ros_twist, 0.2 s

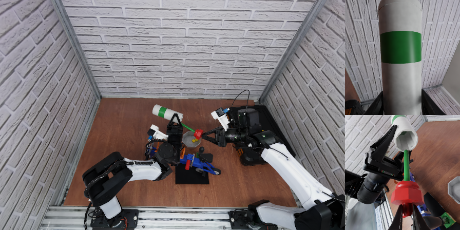R 272 -82 271, 22 88 -42, 68 -45 -58, 13. L 351 47 285, 97 -4 22, -22 3 97, 47. Camera -115 66 891, 63 -1 -78, 1 -100 2

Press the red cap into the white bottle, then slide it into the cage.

right_twist: {linear: {x: -0.006, y: -0.001, z: -0.002}, angular: {x: 0.00, y: 0.01, z: 0.04}}
right_gripper: {position: 0.000}
left_twist: {linear: {x: 0.009, y: 0.021, z: -0.002}, angular: {x: -0.01, y: 0.02, z: 0.12}}
left_gripper: {position: 0.003}
